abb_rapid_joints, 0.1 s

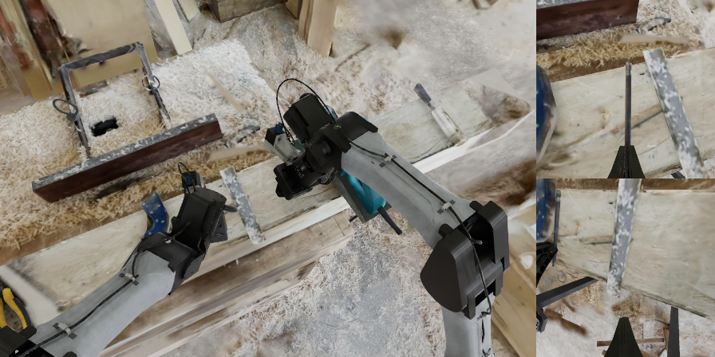R joints 31 125 113 -63 -24 5, 378 -5 118, -2 46 -89, 47 -78 -42, 0. L joints -31 90 49 -14 -17 -32, 351 160 75, 62 -2 -78, 8 -99 10, 5. Camera 64 43 806, 45 -3 -89, -7 -100 0
T_ROB_R: MoveAbsJ [30.7,125.5,112.9,-63.3,-24.0,5.5], vmax, fine, tool0;
T_ROB_R: g_MoveTo 0.0;
T_ROB_L: MoveAbsJ [-30.9,90.0,49.2,-14.5,-17.5,-31.9], vmax, fine, tool0;
T_ROB_L: g_MoveTo 4.6;

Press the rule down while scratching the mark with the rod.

T_ROB_R: MoveAbsJ [30.8,122.6,111.0,-64.3,-24.1,5.5], vmax, fine, tool0;
T_ROB_L: MoveAbsJ [-30.4,92.2,46.6,-11.5,-20.2,-29.3], vmax, fine, tool0;
T_ROB_L: g_MoveTo 0.0;
